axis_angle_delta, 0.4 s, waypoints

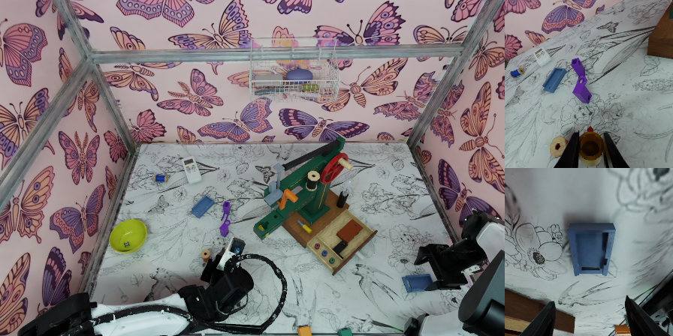R 174 -387 70, -1 25 -97, -100 -7 -1, 64. L 227 153 99, 90 -3 -44, -20 -91 -35, 23. Camera -108 70 880, 64 1 -77, 0 -100 -2

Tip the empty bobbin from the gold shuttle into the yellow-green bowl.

right position: 0.0 0.0 0.0; gripper: 6.5
left position: -0.1 -7.0 1.0; rotation: -0.58 -0.08 -0.81 14.5; gripper: 1.2
